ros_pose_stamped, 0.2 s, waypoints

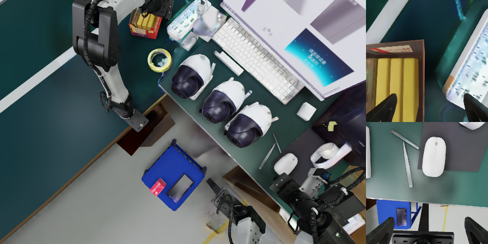R 182 -328 149, 28 1 -96, 2 -100 -1, 93. L 407 485 95, 40 20 -90, 46 -89 0, 87. Camera 37 17 803, 11 10 -99, 67 -74 0
right_pose: {position: {x: 0.1819, y: -0.3281, z: 0.1494}, orientation: {x: -0.990, y: -0.007, z: -0.142, w: 0.005}}
right_gripper: {position: 0.0928}
left_pose: {position: {x: 0.4068, y: 0.4846, z: 0.0954}, orientation: {x: -0.945, y: -0.233, z: -0.222, w: 0.052}}
left_gripper: {position: 0.0869}

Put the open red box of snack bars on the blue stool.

right_pose: {position: {x: 0.1834, y: -0.3317, z: 0.1513}, orientation: {x: -0.989, y: 0.000, z: -0.149, w: -0.003}}
right_gripper: {position: 0.0937}
left_gripper: {position: 0.0860}
